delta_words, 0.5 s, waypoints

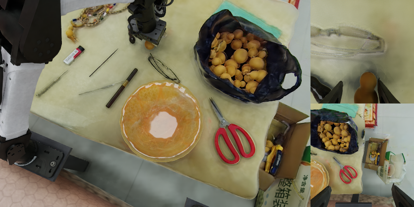R 318 263 122, 18 87 45, 93 1 -38, 92. L -21 557 454, 8 98 18, 89 1 -45, 52. Camera 576, 0 93 37, 100 0 0

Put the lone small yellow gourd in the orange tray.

R right 0 L left 4 down 5 near 4 tipnear 1 ccw 1 close 23
